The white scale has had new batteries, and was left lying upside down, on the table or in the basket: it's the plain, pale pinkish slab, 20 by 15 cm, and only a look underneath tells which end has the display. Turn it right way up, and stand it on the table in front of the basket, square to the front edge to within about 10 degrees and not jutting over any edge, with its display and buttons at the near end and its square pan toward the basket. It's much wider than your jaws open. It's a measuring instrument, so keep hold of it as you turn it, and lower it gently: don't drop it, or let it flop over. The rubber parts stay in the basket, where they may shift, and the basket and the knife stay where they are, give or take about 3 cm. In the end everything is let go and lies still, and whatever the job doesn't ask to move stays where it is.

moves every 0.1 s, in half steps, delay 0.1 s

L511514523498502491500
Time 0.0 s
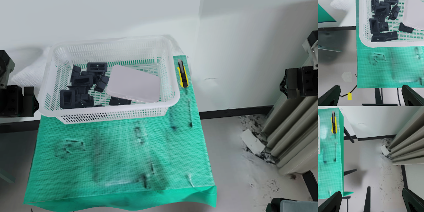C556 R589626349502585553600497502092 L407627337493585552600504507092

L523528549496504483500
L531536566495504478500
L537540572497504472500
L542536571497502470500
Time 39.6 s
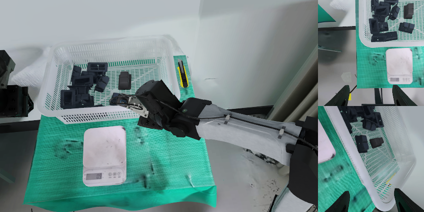C556 R489657364465562571533437571068 L407627337493585552600503507065

hold
hold
hold
hold
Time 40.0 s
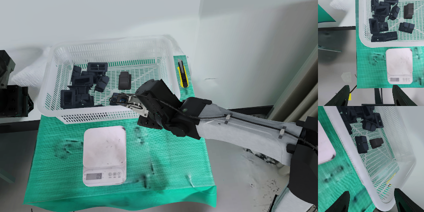C556 R489657364465562570533438571068 L407627337493585552600503507065

hold
hold
hold
hold
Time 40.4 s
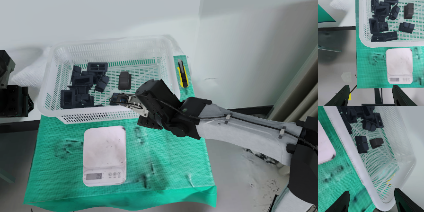C556 R489657364465562570533438571068 L407627337493585552600503507065

hold
hold
hold
hold
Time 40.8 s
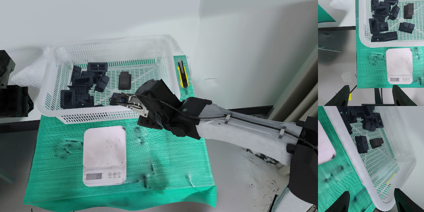C556 R489657364465562570533438571068 L407627337493585552600503507065

hold
hold
hold
hold
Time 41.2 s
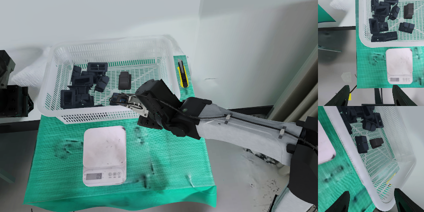C556 R489657364465562570533438571068 L407627337493585552600503507065

done
